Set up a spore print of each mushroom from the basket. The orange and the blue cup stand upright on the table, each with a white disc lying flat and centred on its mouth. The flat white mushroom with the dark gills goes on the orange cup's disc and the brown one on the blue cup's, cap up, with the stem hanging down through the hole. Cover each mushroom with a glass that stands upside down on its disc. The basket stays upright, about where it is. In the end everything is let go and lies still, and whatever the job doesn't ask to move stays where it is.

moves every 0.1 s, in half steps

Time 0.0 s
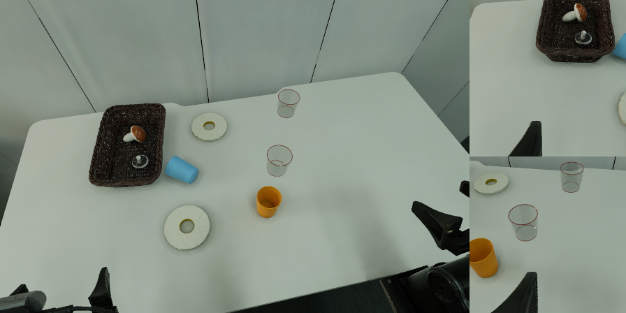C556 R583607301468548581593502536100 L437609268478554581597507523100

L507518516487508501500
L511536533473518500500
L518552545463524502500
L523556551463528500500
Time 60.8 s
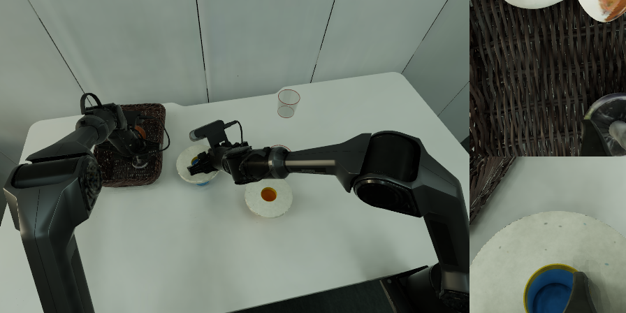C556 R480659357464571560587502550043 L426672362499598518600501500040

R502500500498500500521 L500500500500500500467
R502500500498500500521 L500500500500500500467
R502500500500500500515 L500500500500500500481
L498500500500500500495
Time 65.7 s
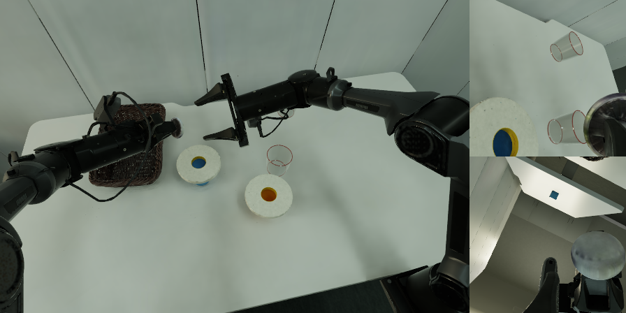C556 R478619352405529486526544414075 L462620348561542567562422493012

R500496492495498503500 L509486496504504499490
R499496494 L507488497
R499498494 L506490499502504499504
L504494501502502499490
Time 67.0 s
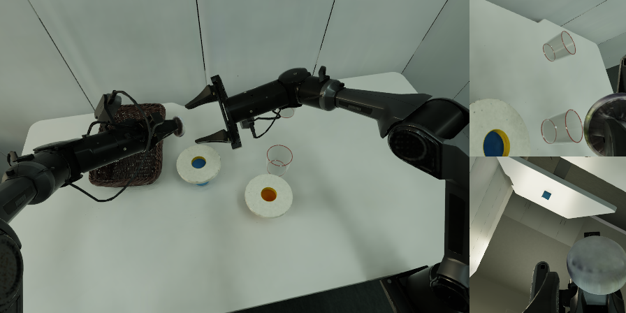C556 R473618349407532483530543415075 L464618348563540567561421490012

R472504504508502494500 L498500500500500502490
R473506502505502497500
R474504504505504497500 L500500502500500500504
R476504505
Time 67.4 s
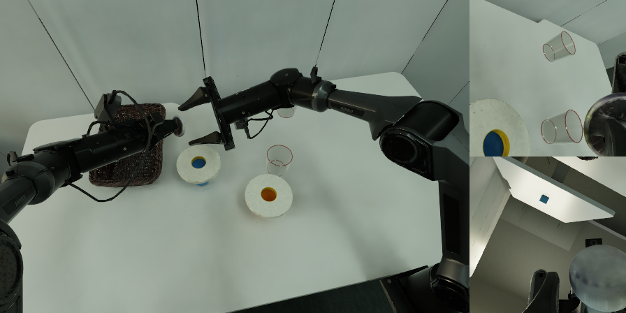C556 R470619349407534483531544416075 L464618348563540567561421490012

R479502503 L500502500500500500490
R481502504 L500502500
R481502504 L500500500500500500504
R481502504 L500500502
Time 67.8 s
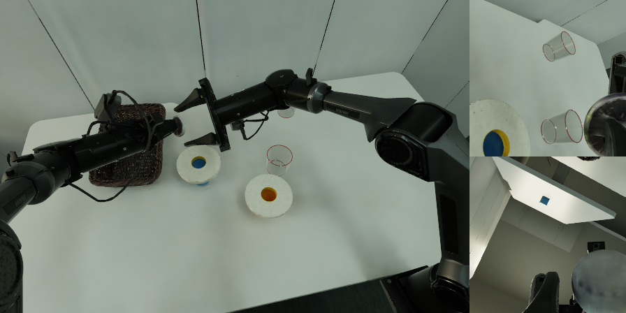C556 R467620348407534484531544416075 L464618348563540567561421490012

R481502504 L500502500500500500490
R481502504
R485500505 L500502500500500500504
R488500506
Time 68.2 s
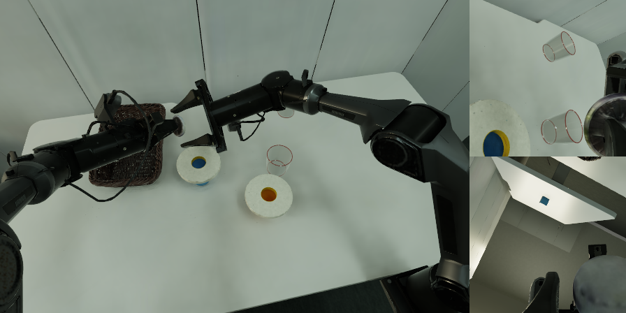C556 R466621348407534484531544416075 L464618348563540567561421490012

R490498506 L500502500500500500490
R492498506
R493498504 L500502500500500500504
R493498504
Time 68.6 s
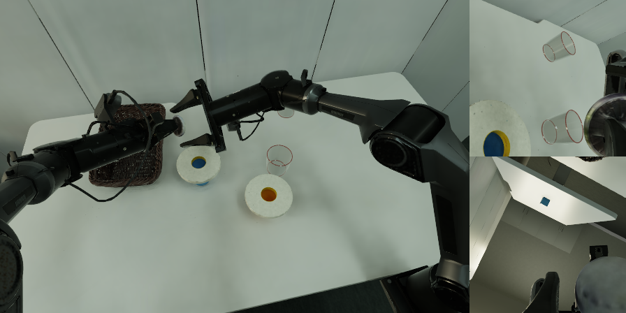C556 R465621348407534484531544416075 L464618348563540567561422489012

R495498503 L500500500498500500490
R497498503
L500500500498500500504
hold
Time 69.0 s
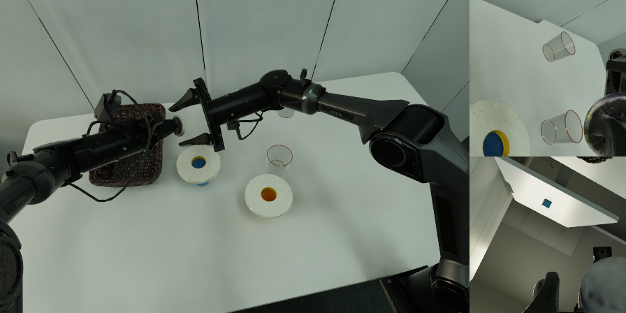C556 R465620349407535485530545416075 L464618348563540567561421490012

R500502500500500502463 L500502500500500500490
R500502500500498502463
R500502500500498500476 L500502500500500502504
R500500498500498500493
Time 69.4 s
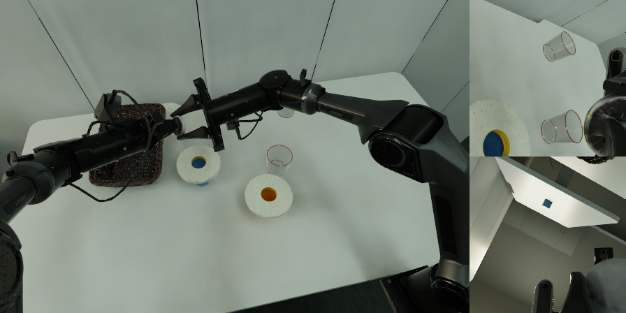C556 R464620349407535486530545416046 L464618348563540567561421490012

R500500498500498500493 L500500500500500500490
R500500498500498500493
L500500500500500500504
hold
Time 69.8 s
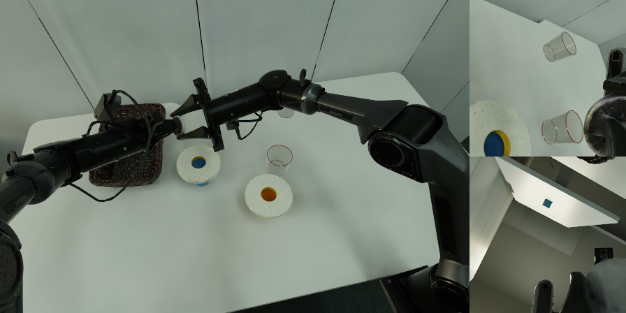C556 R464620349407535485530545416046 L463618348563540567561421490012

L500500500500500500490
hold
L500500500500500500504
hold
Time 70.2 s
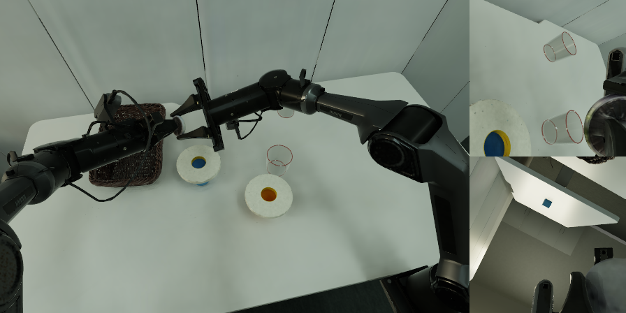C556 R464620349407535485530546416046 L463618348563540567561421490012

L500500500500500500490
L500500500500500500528
L500500500500500500529
L500500500500500500521
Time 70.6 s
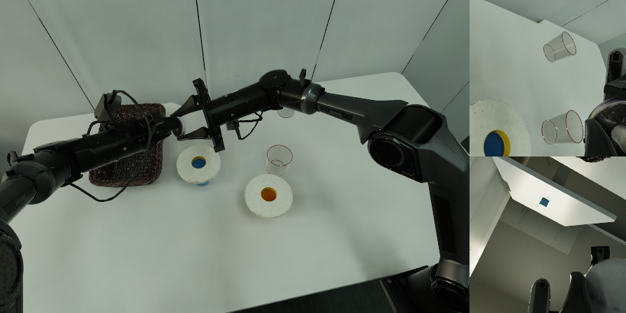C556 R465621348408535484531545417046 L463618348563540567561421490038

hold
hold
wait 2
R505494489513506499490 L479490483501500502500
R508490473524508495490 L460482468501502504500
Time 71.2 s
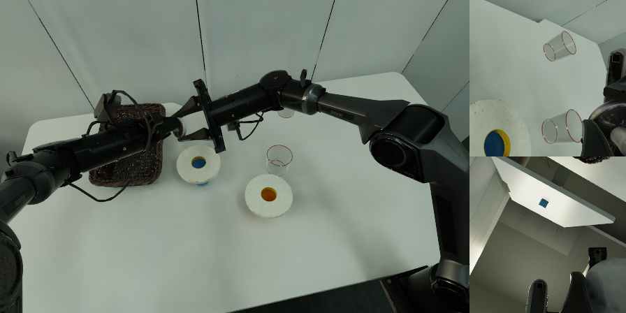C556 R465621347408536485532547418046 L462617347563540567561422489039

R514488456537508492490 L446488467500510516500
R519486447543508492490 L445502473498518528500
R529494447545506490490 L456520494498524536500
R534504450546506486490 L466530513499526541500
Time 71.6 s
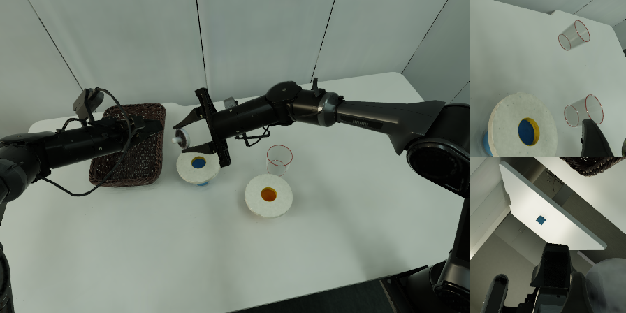C556 R469620339410543497533563429046 L454617345562549561571432482039

R541512458545506484490 L470540524499526541500
R544518461545506482490 L471544528499526541500
R547524464546504480490 L473544529499526541537
R551528467546502480490 L473544529499526541537
